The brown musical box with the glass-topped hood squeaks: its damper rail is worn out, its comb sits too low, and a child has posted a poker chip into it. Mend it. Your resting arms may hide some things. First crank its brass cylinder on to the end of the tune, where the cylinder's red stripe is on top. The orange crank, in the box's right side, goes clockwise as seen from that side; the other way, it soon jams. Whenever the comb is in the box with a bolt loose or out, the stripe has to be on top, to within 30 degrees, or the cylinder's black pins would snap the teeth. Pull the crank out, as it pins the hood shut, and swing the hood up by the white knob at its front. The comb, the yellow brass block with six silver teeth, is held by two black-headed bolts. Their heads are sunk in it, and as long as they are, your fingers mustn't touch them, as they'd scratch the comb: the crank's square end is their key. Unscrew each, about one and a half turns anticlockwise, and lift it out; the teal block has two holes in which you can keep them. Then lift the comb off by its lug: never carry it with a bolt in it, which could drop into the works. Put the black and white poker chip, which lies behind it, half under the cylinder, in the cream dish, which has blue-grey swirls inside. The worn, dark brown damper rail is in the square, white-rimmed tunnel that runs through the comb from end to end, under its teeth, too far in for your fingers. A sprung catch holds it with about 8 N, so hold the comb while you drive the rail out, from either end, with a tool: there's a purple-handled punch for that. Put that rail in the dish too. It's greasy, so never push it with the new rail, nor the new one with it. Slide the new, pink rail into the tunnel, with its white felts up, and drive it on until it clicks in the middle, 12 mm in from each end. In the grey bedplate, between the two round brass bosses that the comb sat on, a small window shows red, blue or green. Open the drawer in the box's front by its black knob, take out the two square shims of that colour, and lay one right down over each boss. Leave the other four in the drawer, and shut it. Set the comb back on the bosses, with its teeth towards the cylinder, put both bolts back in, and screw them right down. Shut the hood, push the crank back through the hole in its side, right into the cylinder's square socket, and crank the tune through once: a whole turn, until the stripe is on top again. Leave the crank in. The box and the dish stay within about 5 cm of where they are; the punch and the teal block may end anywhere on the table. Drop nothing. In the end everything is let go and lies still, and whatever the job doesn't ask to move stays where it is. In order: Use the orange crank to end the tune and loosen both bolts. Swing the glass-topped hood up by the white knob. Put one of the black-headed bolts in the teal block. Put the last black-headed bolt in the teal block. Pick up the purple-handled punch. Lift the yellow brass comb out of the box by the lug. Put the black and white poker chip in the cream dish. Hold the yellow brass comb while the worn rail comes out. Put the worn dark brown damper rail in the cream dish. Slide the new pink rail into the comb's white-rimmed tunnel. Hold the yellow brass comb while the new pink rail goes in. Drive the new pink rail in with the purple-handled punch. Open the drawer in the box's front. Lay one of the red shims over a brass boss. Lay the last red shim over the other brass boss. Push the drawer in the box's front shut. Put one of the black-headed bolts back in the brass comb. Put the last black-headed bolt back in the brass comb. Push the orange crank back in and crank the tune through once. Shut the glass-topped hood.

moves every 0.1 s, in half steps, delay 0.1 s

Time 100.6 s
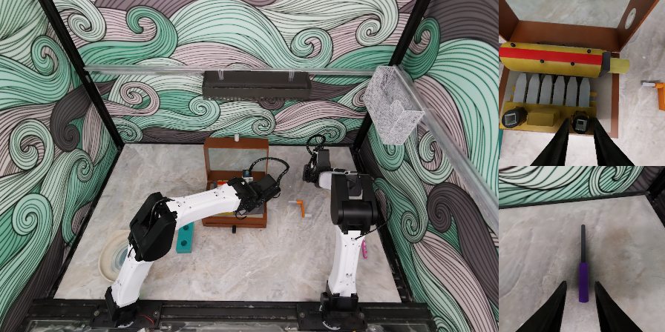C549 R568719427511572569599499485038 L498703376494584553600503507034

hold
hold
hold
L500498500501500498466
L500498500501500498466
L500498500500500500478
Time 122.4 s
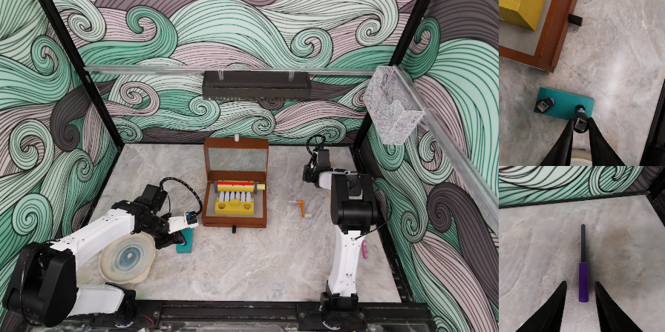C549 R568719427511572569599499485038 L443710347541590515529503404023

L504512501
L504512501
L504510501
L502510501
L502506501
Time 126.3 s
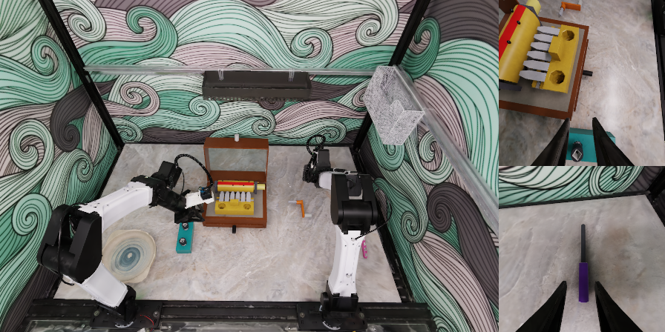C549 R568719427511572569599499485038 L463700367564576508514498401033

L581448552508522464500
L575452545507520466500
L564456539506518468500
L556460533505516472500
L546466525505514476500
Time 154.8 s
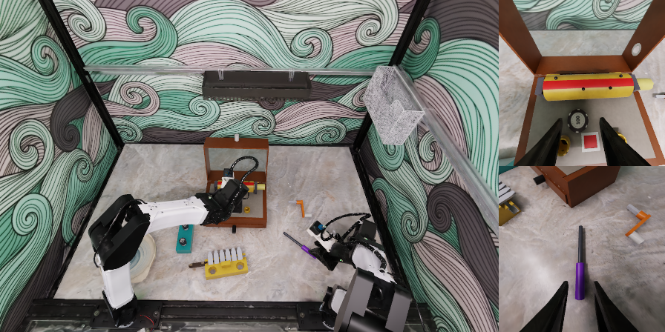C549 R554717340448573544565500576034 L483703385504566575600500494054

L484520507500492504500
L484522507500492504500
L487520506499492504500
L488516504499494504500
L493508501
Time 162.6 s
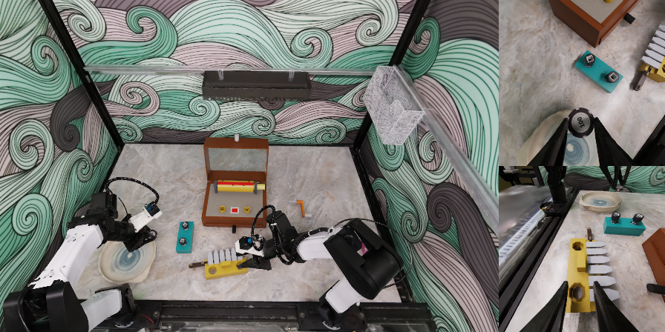C549 R491714326413548486484500599034 L418704347539585536563504422038

R496494499 L452500431499534493500
L470494445499532493500
L479498455503532493500
L484502464505530493500
L481508467506524491500
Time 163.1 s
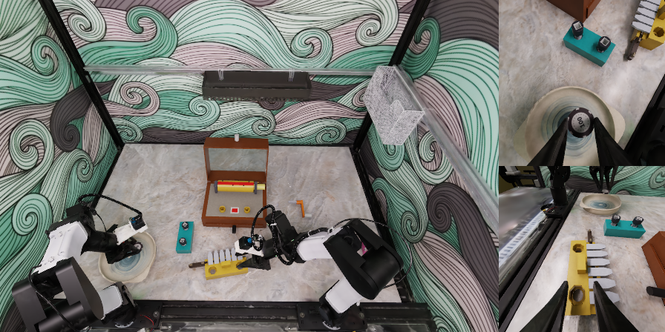C549 R491713326413547486484500599034 L406709338543586528553501415038

L488506471505520493500
L500510478503516493500
L511510483501510492500
L517514485499506491500
L515512489500502494500
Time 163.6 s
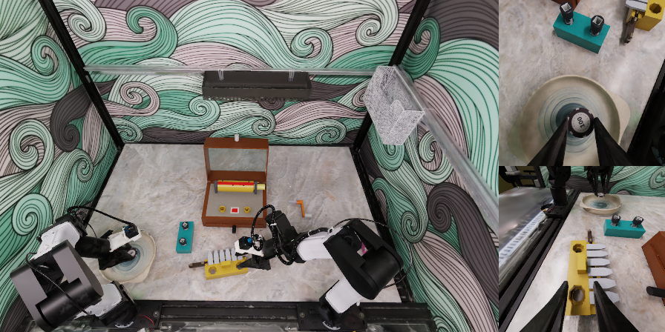C549 R491713326413547486484500599034 L404713335546585526545503411038

L512510492500500494500
L509510495500500494500
L509510495499500493500
L509506493499498493500
L511500494499498493500
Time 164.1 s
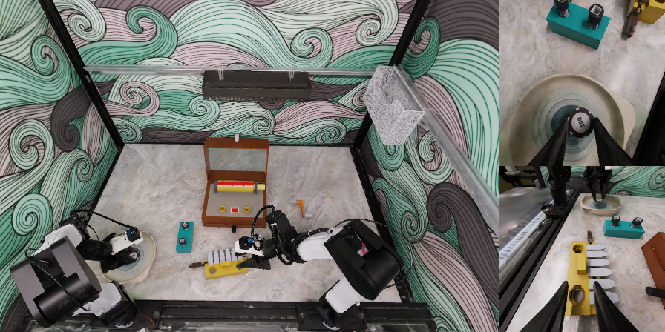C549 R491713326413547486484499599034 L404717335546585526544503410038

L512496492499498493500
L512492492499498493500
L513492490497498492500
L513492490497498490500
L513492490497498490500
L513492490497498492500
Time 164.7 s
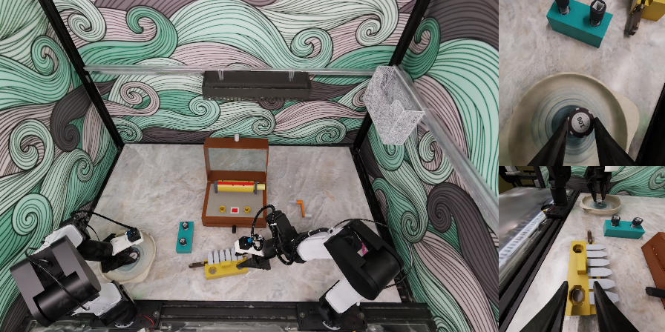C549 R491713326413547486484499599034 L403717335545585527545504411038

L514492493499500493500
L512494496499500493500
L509494499
L504496500
hold
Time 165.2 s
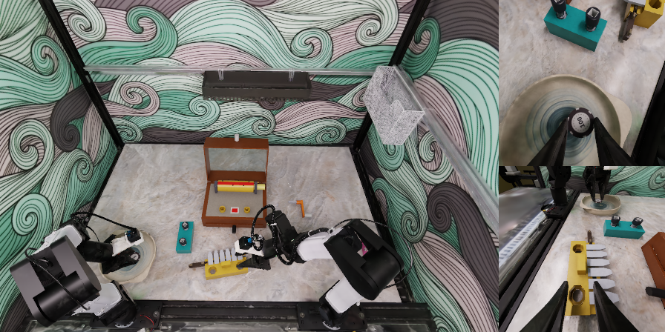C549 R491713326413547486484499599034 L405716334549584525545500411038

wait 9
L497504503
L494510504
L489524506
L484538507
L488542504
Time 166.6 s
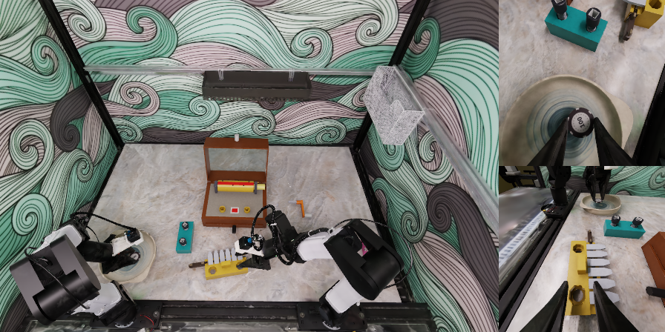C549 R491713326413547486484500599034 L404718335549583525545501411038

L492540503
L494526504
L494518504
L495510502501500503514
L498510499499500502509
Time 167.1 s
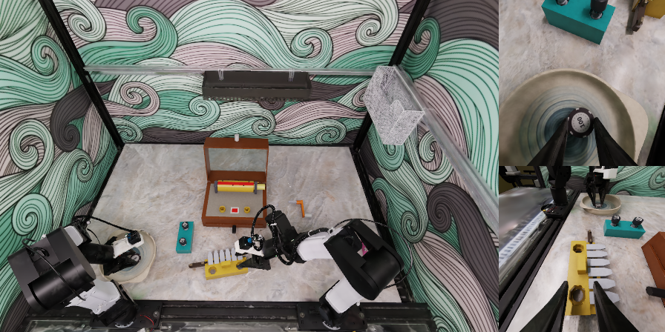C549 R491713326413547486484500599034 L403722335548583526545502411041

L501510498498500499505
L501508496
L501508496
L501504498
L499502497
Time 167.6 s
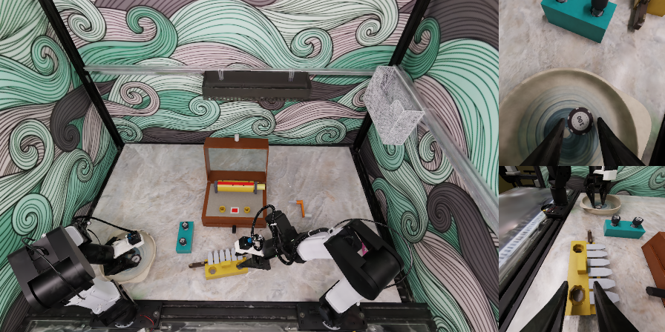C549 R491713326413547486484500599034 L403723335549583526545501411047

hold
hold
L501492498
L501482498
L503452499499500502483
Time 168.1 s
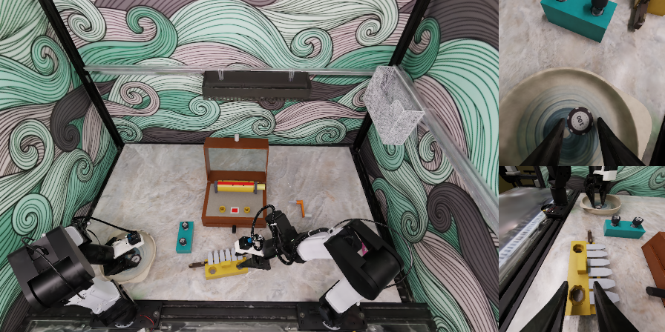C549 R491713326413547486484500599034 L403722335549583526545501411043

L504424501499500502483
L531426504500506504491
L563448499497510503500
L592470491491512501500
L595484488489506500500
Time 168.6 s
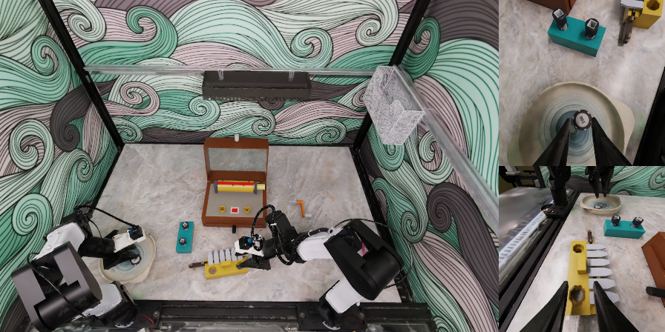C549 R491713326413547486484500599034 L410712337547584525537507407031

L592492490488502502500
L587498494490500504500
L552498504493494506500
R496504500 L547502506495492507500
R490506498 L554506504499492508500
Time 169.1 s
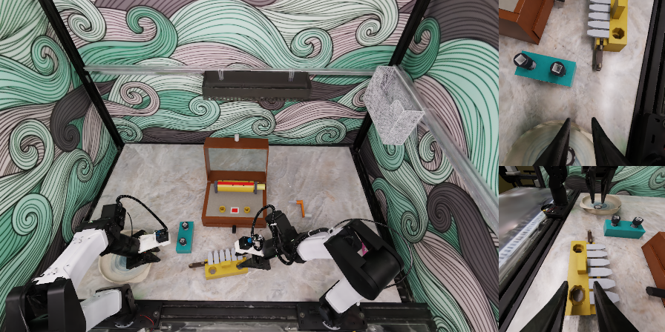C549 R491713326413547486484500599034 L427712334549586515529501404031

R486510499 L575508500500502511500
R487510501 L552504506501496507500
R480518501 L549504513503492508500
R472520500497500501500 L552506514503492508500
R468522500 L564508506505498509500
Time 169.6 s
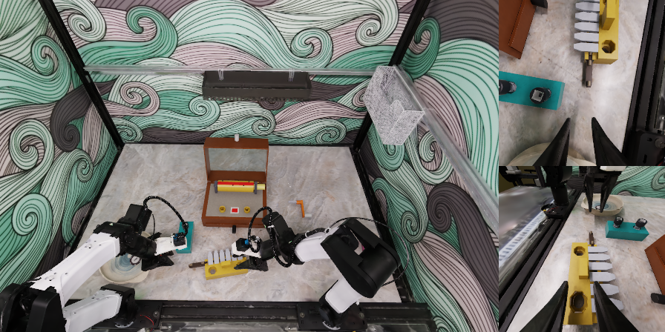C549 R487715324413547484482500598034 L441714330546588508519499402031

R471518503 L556508512504496506500
R473508509 L545508518507492505500
R476502512505504504500 L537508521507492503500
R478502513503504503500 L532506522510492502500
R482504512 L528504522511492500500
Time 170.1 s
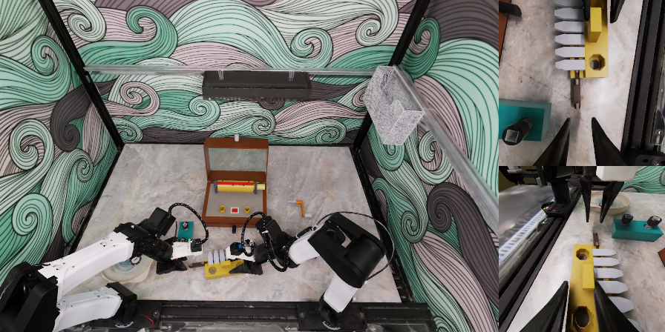C549 R484718323414548483481500598034 L449717328542590504516497401031

R483504510 L524504520511494500500
R485502511 L523504518508496501500
R483502510 L521502517508496501500
R485502511 L523502518509496499500
R486504509 L520498519512496498500
